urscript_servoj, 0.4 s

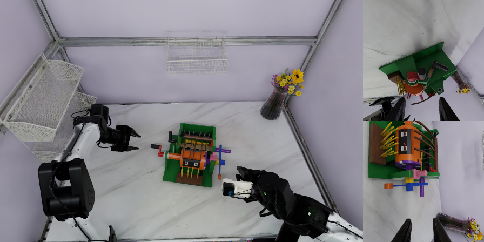R joints 51 35 32 -28 25 -57, 207 -154 200, 80 34 -48, 55 -11 83, 26. L joints 6 99 79 -55 41 -71, 372 231 158, 25 -64 -73, 88 -16 44, 44. Camera -116 60 878, 64 -2 -77, -2 -100 0
servoj([0.8950, 0.6063, 0.5574, -0.4937, 0.4284, -0.9939]) # right
rq_move(186) # right
servoj([0.1045, 1.7278, 1.3756, -0.9609, 0.7081, -1.2385]) # left
rq_move(137) # left

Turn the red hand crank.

servoj([0.1161, 1.6960, 1.3991, -1.0417, 0.7448, -1.2066]) # left
rq_move(135) # left
